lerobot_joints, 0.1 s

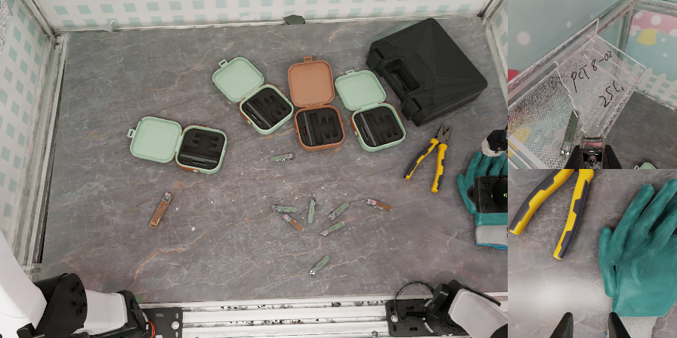R joints -28 67 48 -54 -10 -27, 222 -392 102, 33 1 -94, 0 -100 -1, 28. L joints 13 89 133 -74 -20 -8, 326 439 472, 71 53 -47, 57 -82 -6, 17. Camera -20 47 880, 37 1 -93, -3 -100 -2
{"right_j1.pos": -28.3, "right_j2.pos": 67.0, "right_j3.pos": 48.4, "right_j4.pos": -53.9, "right_j5.pos": -10.1, "right_j6.pos": -27.4, "right_grip.pos": 31, "left_j1.pos": 13.1, "left_j2.pos": 89.2, "left_j3.pos": 132.7, "left_j4.pos": -73.8, "left_j5.pos": -20.4, "left_j6.pos": -7.6, "left_grip.pos": 19}

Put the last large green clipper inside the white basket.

{"right_j1.pos": -28.3, "right_j2.pos": 67.0, "right_j3.pos": 48.4, "right_j4.pos": -53.9, "right_j5.pos": -10.1, "right_j6.pos": -27.4, "right_grip.pos": 30, "left_j1.pos": 18.3, "left_j2.pos": 93.2, "left_j3.pos": 136.4, "left_j4.pos": -69.0, "left_j5.pos": -20.5, "left_j6.pos": -4.5, "left_grip.pos": 4}
